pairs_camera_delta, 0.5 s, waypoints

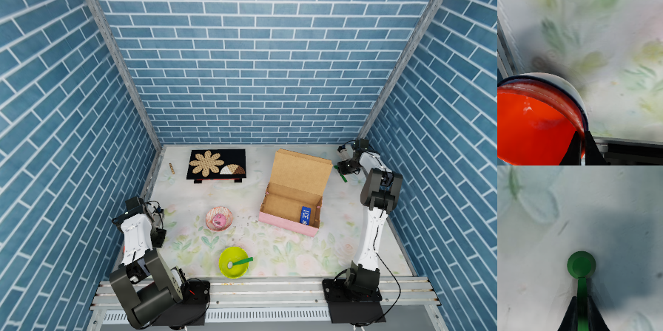R 493 28 1124, -9 28 96, 97 -19 15, 11. L -361 305 795, -17 64 75, 98 15 9, 5. Camera 889, 1 -64 -77

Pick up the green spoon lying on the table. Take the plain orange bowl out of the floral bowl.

R: position x=-3 y=-27 z=-35 rotation rx=+0.8 ry=-0.9 rz=+0.8 grip=-11 | L: position x=-1 y=-23 z=-30 rotation rx=+0.4 ry=-0.4 rz=-0.3 grip=-5
